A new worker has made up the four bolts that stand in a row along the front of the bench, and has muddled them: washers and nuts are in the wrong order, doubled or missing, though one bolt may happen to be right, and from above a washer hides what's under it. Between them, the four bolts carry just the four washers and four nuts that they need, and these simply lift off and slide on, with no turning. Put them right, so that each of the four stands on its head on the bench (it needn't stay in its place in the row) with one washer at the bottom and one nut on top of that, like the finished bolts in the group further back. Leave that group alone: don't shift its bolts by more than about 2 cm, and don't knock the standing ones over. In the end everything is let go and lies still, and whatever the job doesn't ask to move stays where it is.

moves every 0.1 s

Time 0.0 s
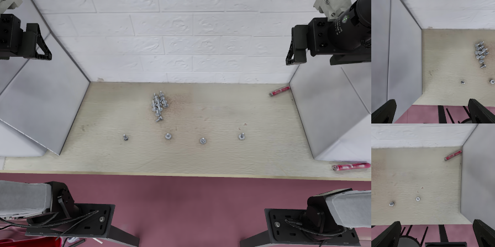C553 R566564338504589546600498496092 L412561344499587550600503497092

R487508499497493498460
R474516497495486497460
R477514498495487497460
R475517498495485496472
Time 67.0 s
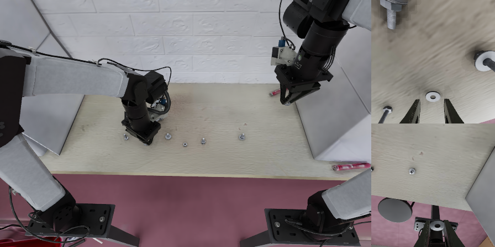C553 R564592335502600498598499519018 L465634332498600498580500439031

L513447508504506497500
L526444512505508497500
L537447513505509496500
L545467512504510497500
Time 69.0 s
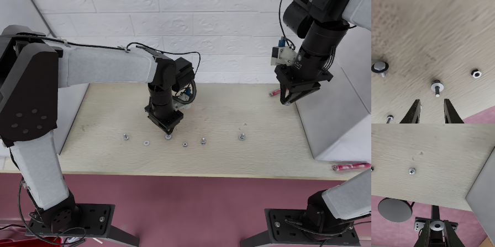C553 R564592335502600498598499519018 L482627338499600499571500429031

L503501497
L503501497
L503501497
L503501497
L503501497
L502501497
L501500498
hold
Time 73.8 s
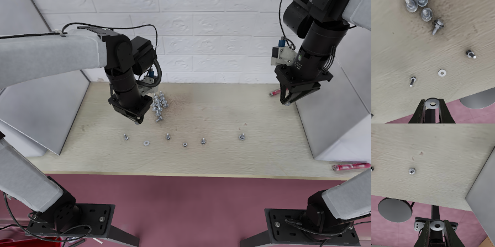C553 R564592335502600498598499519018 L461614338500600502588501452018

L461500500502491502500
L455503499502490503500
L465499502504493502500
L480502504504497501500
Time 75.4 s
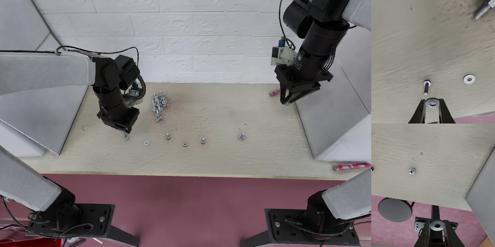C553 R564592335502600498598499519018 L450626337498600503592503462018

L493500503
L493500503
L493500503
L492500503
L493499503
L494499502
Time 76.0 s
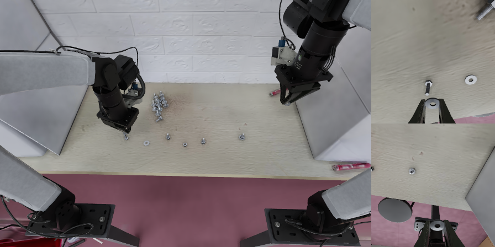C553 R564592335502600498598499519018 L450626337498600503593503462018

L495499502
L495499502
L495499501
L495499501
L495499502
L495499501
L495499501
L495499502
L495499502
L495499502
L495499502
L495499502
L496499501
L498499501
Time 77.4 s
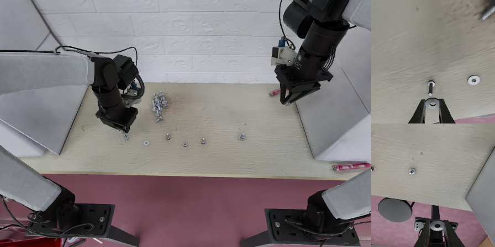C553 R564592335502600498598499519018 L449626338497600504592504462018

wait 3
L498502500499500500500
L498505499
L498508499498500501500
L498510498497499501500
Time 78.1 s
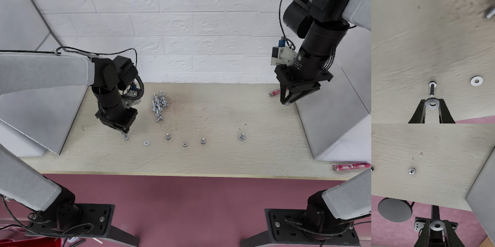C553 R564592335502600498598499519018 L448627338496600503592504462018

L497510498497499501500
L498507499
L499504499
L500502500
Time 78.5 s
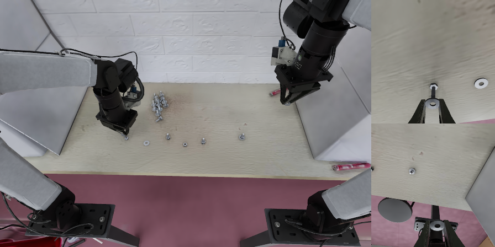C553 R564592335502600498598499519018 L447629337496600501593505463018

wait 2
L500504499498500500500
L500507498497500501500
L500507498497500501500
L501504499
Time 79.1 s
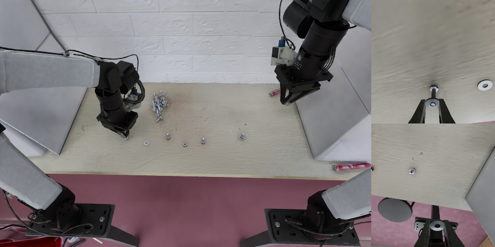C553 R564592335502600498598499519018 L447631337494600498593505462018

hold
hold
hold
L501503499499500500500
L500505498498500501500
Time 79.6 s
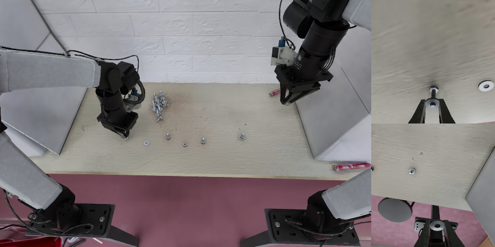C553 R564592335502600498598499519018 L447631337494600498593505462018

L500504499
L501505500500500500500
L502506501502500499500
L501507500
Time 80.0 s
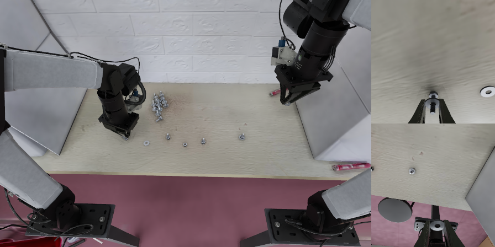C553 R564592335502600498598499519018 L447633337494600498593505462018

L500505497
L500502498
L500501498
L500501498
L500501498
L500501498
L500501498
hold
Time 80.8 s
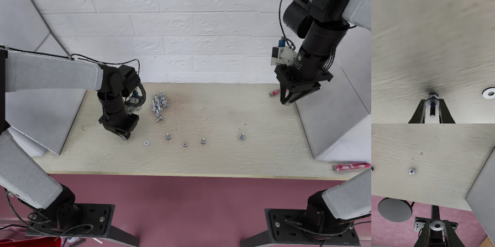C553 R564592335502600498598499519018 L447634337494600498593505462018

hold
hold
hold
L501500500500500500514
L501500500500500500514
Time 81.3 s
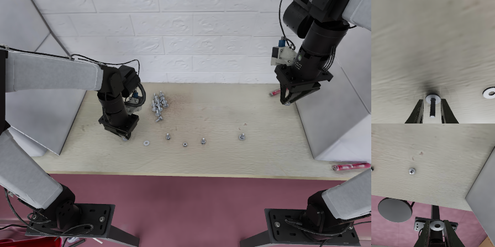C553 R564592335502600498598499519018 L447634337494600498593505462027

L500500500500500500508
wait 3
L503489505503500499500
L504478509505500498500
L504470510505500498500
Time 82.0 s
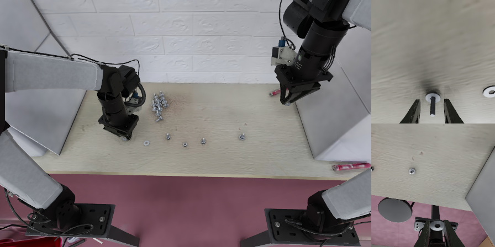C553 R564592335502600498598499519018 L447634336494600497593505462031

L505462512506500497500
L516453512506506497494
L525447508504512497494
L538454508505515496500
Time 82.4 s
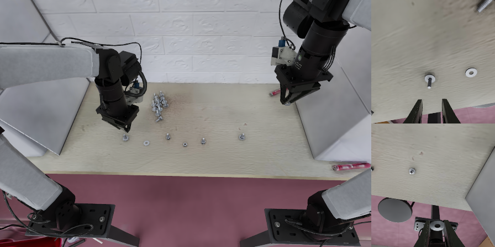C553 R564592335502600498598499519018 L451621337494600498590505457026

L544465507505515495500
L542475503503513496500
L542485501500513497500
L545491500499513497500
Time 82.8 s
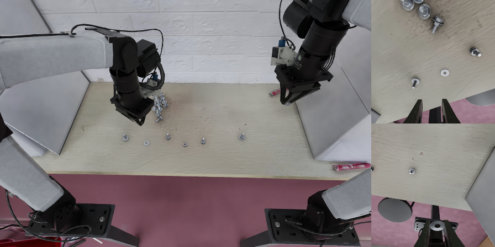C553 R564592335502600498598499519018 L463615338495600501583504444026

L545493499499512497500
L545497498499512497500
L545501498499512496500
L543503497498512496500
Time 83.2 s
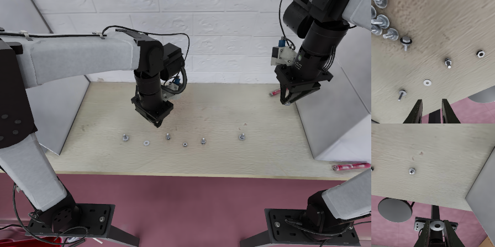C553 R564592335502600498598499519018 L476617337495600500574503433026

L531500498498508497500
L520502501500505496500
L513506502500502496500
L510511502500502497500
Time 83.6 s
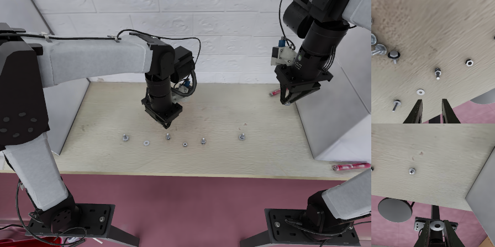C553 R564592335502600498598499519018 L482619338498600501572502430026

L506515498
L504515495497502500500
L504513495
L504511496
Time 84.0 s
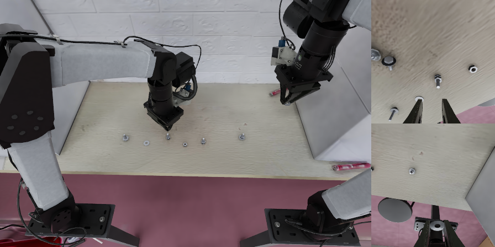C553 R564592335502600498598499519018 L482624338497600501571502430026

L504510496
L504510495
L504510495
L504509495
